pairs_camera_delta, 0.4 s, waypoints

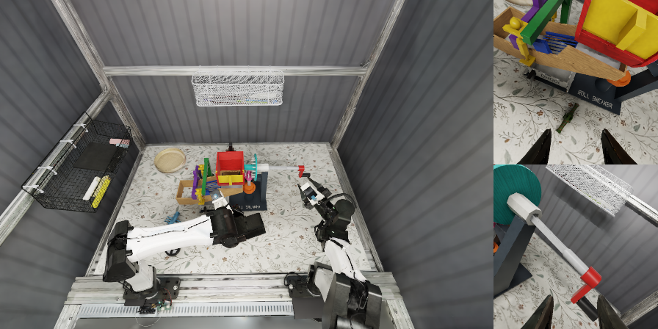R 226 72 789, -46 -71 54, 73 -64 -22, 42. L -67 176 743, -12 -14 98, 90 -43 5, 47. Camera 894, -1 -63 -78

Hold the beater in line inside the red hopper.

R: position x=+8 y=+10 z=+9 rotation rx=-8.4 ry=-11.4 rz=+8.2 grip=+1 | L: position x=-77 y=+30 z=+9 rotation rx=-11.5 ry=+1.2 rz=-9.9 grip=+1
